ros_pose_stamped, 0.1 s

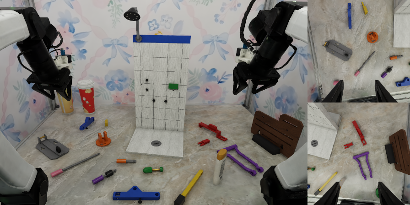R 250 -289 278, 46 5 -89, 10 -99 0, 61. L 259 301 258, 40 -5 -92, -16 -99 -1, 49. Camera -317 18 484, 92 -2 -40, -2 -100 1
right_pose: {position: {x: 0.2501, y: -0.2885, z: 0.2780}, orientation: {x: -0.970, y: -0.050, z: -0.239, w: 0.013}}
right_gripper: {position: 0.0605}
left_pose: {position: {x: 0.2592, y: 0.3008, z: 0.2575}, orientation: {x: 0.975, y: -0.078, z: 0.205, w: 0.010}}
left_gripper: {position: 0.0490}

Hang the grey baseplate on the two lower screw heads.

right_gripper: {position: 0.0598}
left_pose: {position: {x: 0.2692, y: 0.3157, z: 0.2169}, orientation: {x: 0.977, y: -0.144, z: 0.159, w: 0.008}}
left_gripper: {position: 0.0476}
